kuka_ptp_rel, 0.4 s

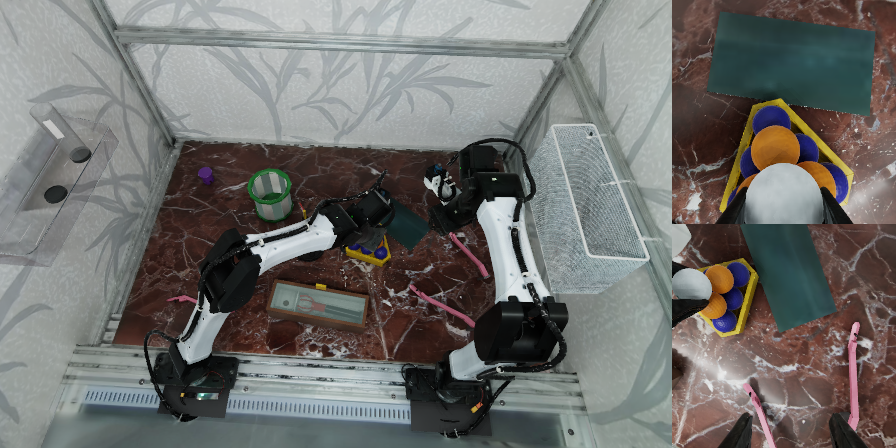R joints 2 89 89 -72 -8 -26, 334 -268 219, 29 16 -94, 50 -87 0, 45. L joints -52 124 103 -36 -11 -18, 362 -109 103, 47 -29 -83, -51 -86 1, 42. Camera -139 -43 972, 51 3 -86, 6 -100 0

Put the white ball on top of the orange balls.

R: GRIP(44.5)
L: PTP_REL {A1 0.06, A2 -0.06, A3 -0.05, A4 0.05, A5 0.10, A6 -0.08}
L: GRIP(36.1)
